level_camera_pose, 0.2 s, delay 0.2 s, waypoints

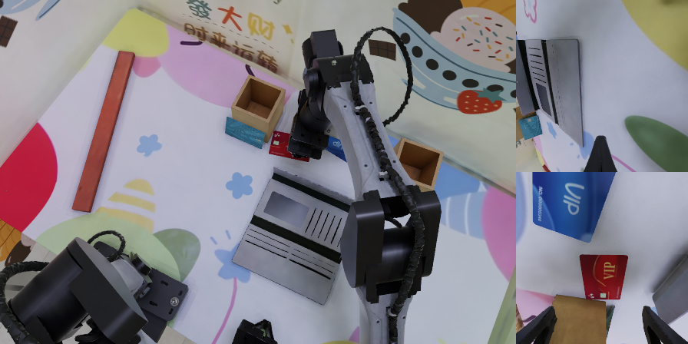R 86 753 325, -17 98 5, -21 2 -98, 81. L 12 763 -28, 33 77 55, -30 63 -71, 0. Camera 811, 0 95 31, 100 0 0
R521688331483598505479502402081 L503691243533577555470563429000

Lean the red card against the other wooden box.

R522692331483599504479500402080 L503691243533577555471564429000
